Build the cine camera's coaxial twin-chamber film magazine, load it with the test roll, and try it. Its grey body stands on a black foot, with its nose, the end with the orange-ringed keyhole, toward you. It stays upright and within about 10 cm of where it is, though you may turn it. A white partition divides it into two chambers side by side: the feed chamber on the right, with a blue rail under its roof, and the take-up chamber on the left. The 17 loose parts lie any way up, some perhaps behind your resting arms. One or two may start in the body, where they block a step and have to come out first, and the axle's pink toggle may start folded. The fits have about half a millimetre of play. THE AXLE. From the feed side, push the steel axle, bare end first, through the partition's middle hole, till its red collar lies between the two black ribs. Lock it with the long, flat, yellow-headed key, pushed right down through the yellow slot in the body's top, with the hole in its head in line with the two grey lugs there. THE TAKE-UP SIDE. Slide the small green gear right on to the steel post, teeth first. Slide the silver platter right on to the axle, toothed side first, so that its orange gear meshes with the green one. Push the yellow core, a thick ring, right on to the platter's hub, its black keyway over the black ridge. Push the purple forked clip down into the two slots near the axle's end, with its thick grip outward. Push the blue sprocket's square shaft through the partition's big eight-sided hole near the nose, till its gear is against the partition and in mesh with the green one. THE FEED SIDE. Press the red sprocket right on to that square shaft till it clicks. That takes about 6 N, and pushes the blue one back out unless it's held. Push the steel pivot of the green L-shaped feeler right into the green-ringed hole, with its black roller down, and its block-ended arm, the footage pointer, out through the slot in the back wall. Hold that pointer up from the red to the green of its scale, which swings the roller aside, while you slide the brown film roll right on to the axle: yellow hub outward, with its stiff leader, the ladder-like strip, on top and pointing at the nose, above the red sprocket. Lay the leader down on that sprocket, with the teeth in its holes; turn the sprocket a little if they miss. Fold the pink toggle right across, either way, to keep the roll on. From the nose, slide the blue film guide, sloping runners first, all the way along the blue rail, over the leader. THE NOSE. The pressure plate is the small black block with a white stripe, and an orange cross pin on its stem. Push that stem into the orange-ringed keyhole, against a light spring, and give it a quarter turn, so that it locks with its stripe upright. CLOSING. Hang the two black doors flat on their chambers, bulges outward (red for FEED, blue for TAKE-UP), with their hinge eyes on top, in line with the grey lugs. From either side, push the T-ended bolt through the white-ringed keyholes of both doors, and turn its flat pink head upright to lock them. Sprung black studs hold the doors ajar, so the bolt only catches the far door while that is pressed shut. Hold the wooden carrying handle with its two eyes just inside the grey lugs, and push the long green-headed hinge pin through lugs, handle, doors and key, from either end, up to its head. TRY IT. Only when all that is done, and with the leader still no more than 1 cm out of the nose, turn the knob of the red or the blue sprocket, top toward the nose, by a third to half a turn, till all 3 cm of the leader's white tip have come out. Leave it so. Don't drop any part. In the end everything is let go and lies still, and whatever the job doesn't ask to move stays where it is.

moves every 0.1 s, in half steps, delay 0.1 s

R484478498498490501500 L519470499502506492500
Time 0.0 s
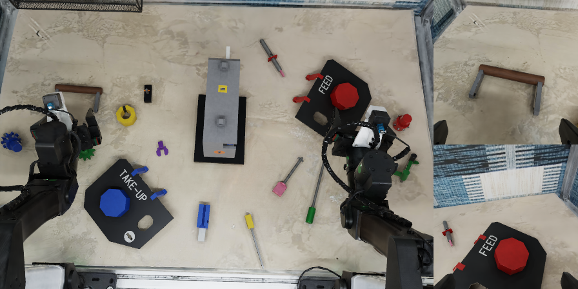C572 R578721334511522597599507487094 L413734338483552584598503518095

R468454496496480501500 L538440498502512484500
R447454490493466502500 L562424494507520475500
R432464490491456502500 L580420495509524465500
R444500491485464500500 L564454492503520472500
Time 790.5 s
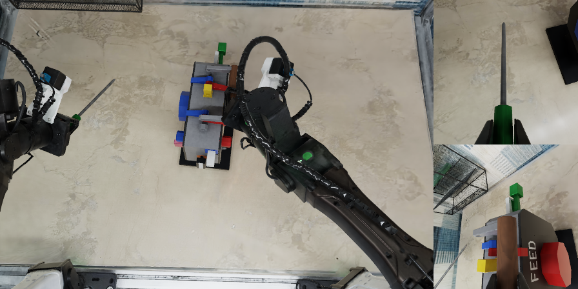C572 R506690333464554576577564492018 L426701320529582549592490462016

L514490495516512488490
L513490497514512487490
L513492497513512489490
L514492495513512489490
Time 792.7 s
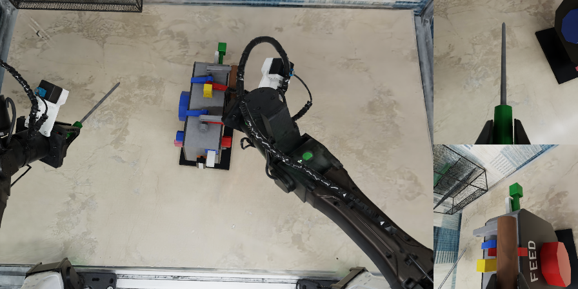C572 R507692333464555576577563491018 L427702317537576553589487456016

R508504502
R505492505
R503488503
R501488502
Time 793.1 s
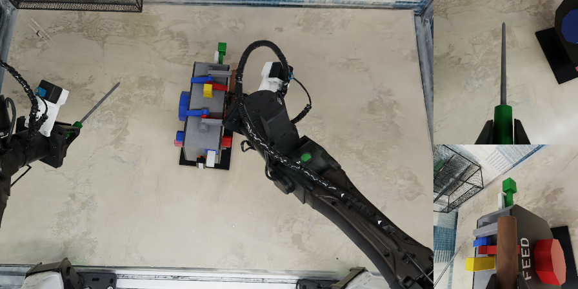C572 R507694332464555575577563491018 L427702317537576553589487456016

R501488502
R501488502
R501488502
R501488502
R501488502
R502488501
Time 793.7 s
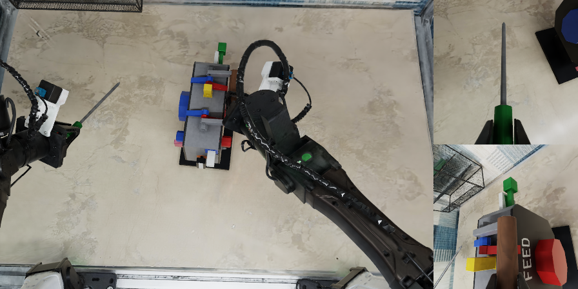C572 R507694332463555575577564491018 L427702317537576553589487456016

R502492501
R502496501
hold
hold
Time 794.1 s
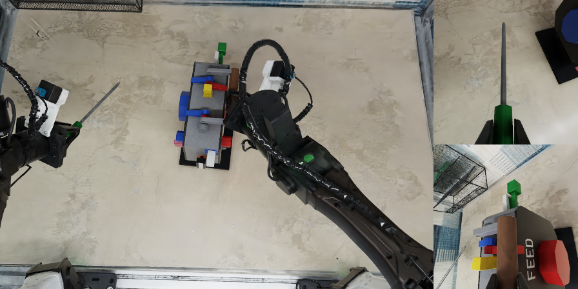C572 R507692332462554576576565492018 L427702317537576553589487456016

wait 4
R501504502
R503504503
R503504503
R501504502
hold
hold
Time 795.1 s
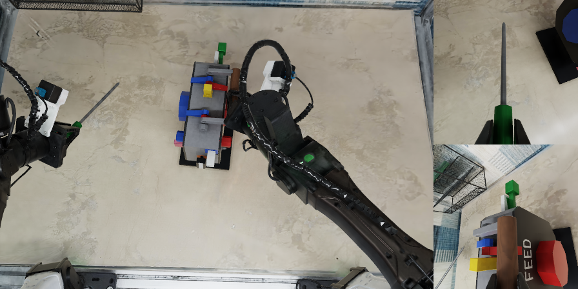C572 R507693333463554576576564492018 L427702317537576553589487457016

R499506502
R500512500
R500516500
R499516502
R499508502
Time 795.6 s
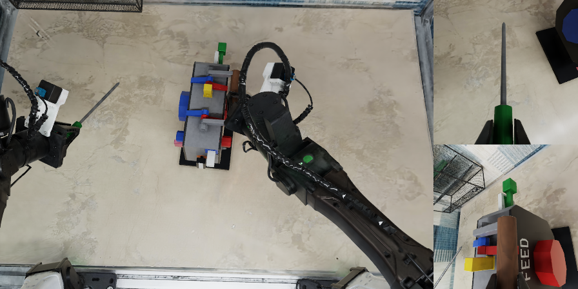C572 R507695332463554575576564492018 L427702317537576553589487457016

R498504501
R499502502
R499502502
hold
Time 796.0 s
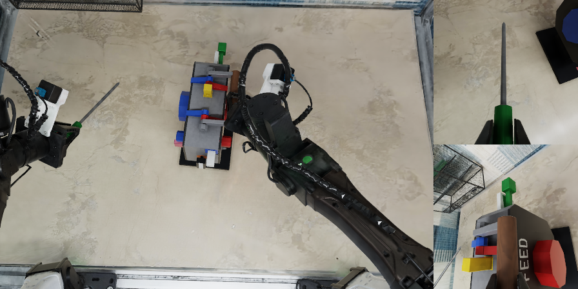C572 R507695332463554576576564492018 L427702317537576553589487457016

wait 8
R499510502
R498514501
R499514502
R498510501
R497506503
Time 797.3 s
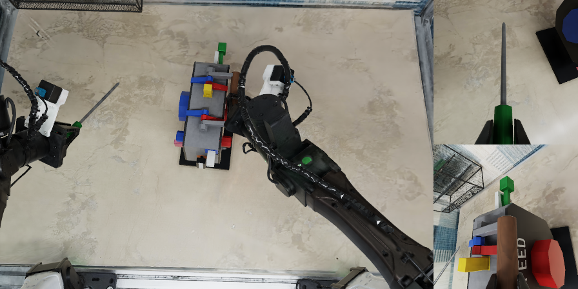C572 R507696332463554576576564492018 L427702317537576553589487457016

R498504501
R498504501
R498506501
R499506502
R499504502
R498504501
hold
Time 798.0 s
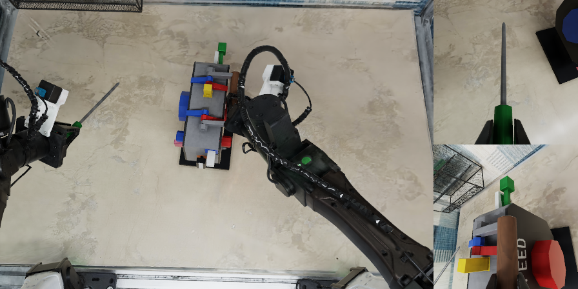C572 R507697333462554576576564492018 L427702317537576553589487457016

hold
hold
hold
L527512491487494503490
L552522483472486505490
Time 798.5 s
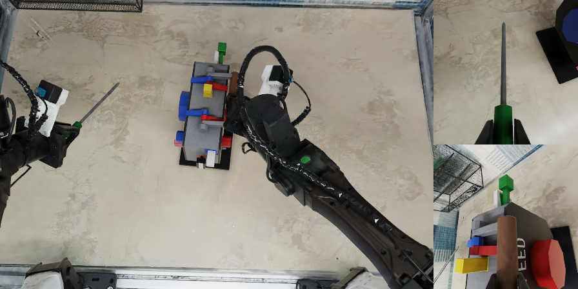C572 R507697333462554575576564492018 L427703317536577553590487458016

L550520484474488503490
L547522479471478507490
L541522480470466513490
L560520470470462519490
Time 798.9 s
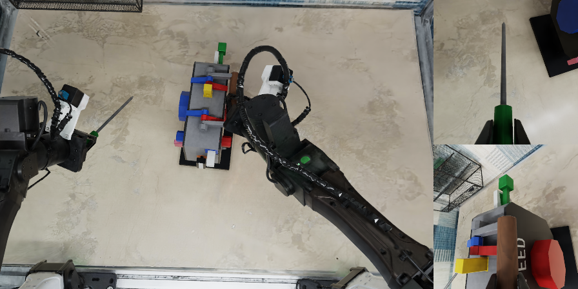C572 R507697333462554575576564492018 L438707312531585542592484463016

L563516465471456523490
L531510477482458522490
L523504475491454525490
L525500469499450529490
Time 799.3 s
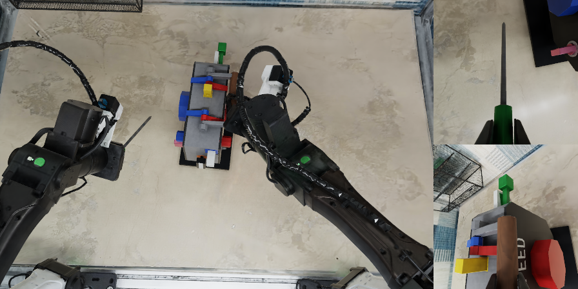C572 R507697333462554575576564492018 L449709306519592534597489476016

L525496476502460525490
L528486474512458524490
L523478475524452525490
L518478480523462523490
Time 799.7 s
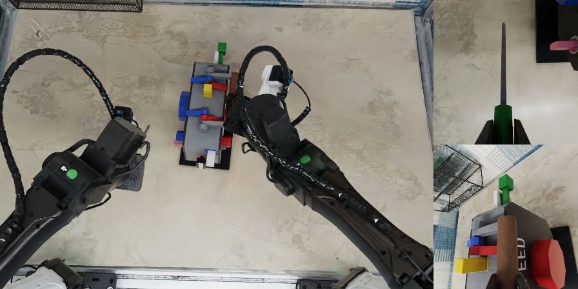C572 R507697333462554575576564492018 L456709300506593536599499487016

L522468479533464517490
L517462482542462513490
L515464483536470512490
L521458483542474505490
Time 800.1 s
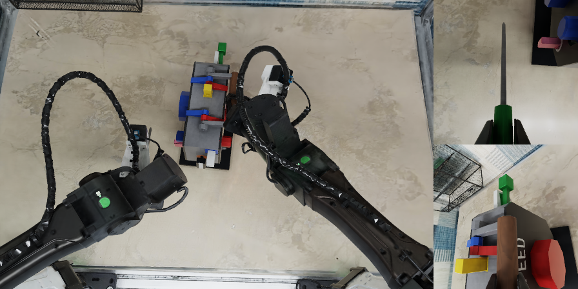C572 R507697333462554575576564492018 L466705292496587550600506497016

L521452485547474502490
L518456486543480503490
L517458492537484500490
L504460499535484499490
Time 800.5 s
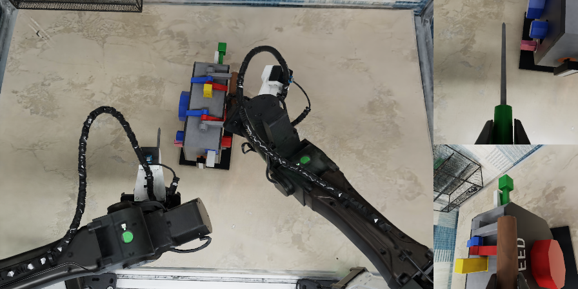C572 R507697333463554575576564492018 L471701288495579562600503505016

L510458492536490497490
L518458486538494498490
L520458487536494495490
L518458488536494495490
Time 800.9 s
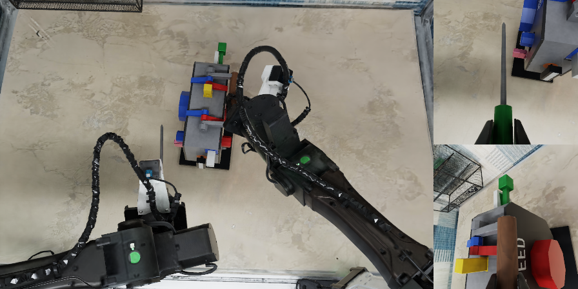C572 R507697333463554575576564492018 L475698284498571571600497507016

L518456488535496493490
L518454486536498491490
L519454482536500491490
L522456479536502491490
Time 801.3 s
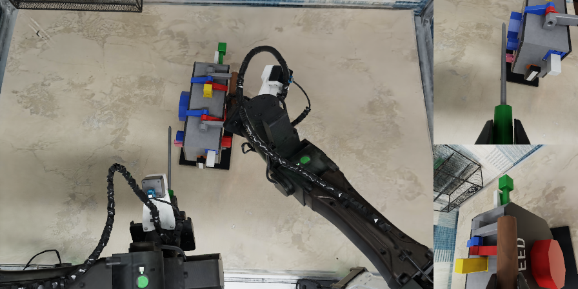C572 R507697333463554575576564492018 L479694279503563578599488505016

L522456479536504491490
L522456479536504491490
L528452466537508487490
L536450452538514483490
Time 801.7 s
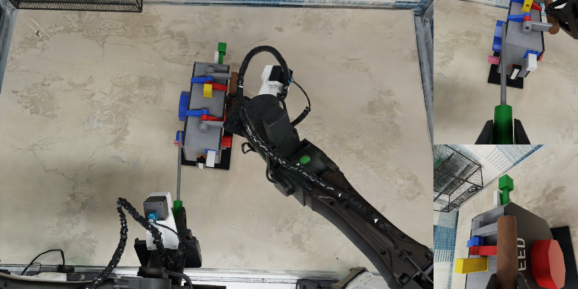C572 R507697333463554575576564492018 L483690273511554583598480500016

L533454453535514485490
L524476465529510500490
L519496474522508512490
L508522492513506530490
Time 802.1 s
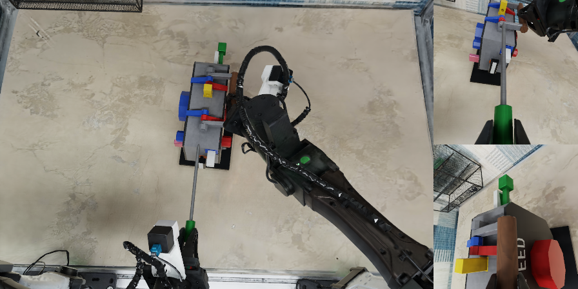C572 R507697333463554575576564492018 L488689265520547586597475491016

L501532502506504539490
L494528509505502536490
L495524519503502534490
L495516528505504528490
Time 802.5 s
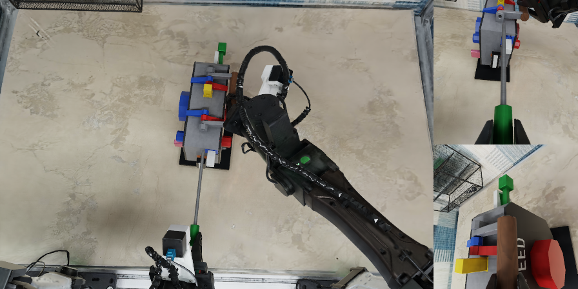C572 R507697333463554575576564492018 L489694265515550585599486491016

L496512532504504524490
L495512528504506522490
L496506524506506518490
L494502521506506516490
